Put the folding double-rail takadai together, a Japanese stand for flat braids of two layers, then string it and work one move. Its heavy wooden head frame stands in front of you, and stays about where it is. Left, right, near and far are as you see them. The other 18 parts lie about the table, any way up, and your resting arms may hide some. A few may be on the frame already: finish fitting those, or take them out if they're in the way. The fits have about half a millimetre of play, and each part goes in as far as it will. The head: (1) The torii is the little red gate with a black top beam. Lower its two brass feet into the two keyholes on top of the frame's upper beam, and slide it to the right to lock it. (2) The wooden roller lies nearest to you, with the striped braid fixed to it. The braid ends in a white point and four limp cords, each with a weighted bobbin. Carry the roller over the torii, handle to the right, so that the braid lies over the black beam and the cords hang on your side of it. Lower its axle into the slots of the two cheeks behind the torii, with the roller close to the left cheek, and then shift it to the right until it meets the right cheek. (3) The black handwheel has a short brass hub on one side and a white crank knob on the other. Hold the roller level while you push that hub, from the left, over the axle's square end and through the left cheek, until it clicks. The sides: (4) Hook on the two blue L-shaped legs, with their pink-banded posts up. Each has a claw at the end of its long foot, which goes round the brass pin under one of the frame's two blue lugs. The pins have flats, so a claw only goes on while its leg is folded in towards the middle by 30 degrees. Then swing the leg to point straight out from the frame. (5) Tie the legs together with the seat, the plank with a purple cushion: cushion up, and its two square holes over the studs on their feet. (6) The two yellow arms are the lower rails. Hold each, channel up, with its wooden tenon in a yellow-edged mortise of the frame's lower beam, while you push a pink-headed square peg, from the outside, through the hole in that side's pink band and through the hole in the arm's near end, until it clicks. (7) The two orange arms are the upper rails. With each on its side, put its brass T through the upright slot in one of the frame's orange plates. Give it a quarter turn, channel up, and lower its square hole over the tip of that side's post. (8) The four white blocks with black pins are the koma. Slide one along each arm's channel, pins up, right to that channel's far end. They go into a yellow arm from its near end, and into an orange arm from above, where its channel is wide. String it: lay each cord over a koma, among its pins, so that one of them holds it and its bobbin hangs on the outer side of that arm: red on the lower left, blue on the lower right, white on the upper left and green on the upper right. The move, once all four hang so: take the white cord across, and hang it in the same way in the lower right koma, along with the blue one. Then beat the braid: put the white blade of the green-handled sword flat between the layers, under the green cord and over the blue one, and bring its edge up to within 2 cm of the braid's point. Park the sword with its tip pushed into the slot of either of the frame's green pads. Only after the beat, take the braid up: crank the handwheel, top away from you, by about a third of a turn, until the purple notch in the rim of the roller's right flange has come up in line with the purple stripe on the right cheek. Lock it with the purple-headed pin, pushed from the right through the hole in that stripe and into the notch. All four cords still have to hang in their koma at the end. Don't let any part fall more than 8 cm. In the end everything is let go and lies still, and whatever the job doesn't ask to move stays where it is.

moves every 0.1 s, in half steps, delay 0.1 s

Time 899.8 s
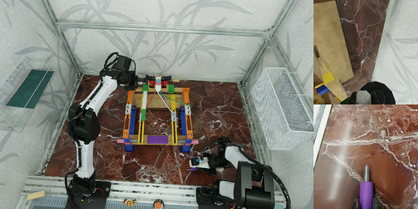C555 R549740318438578497494499600015 L475695424538578551499445584015

L500494497
L500494497
L499494496
L500494497
L500494497
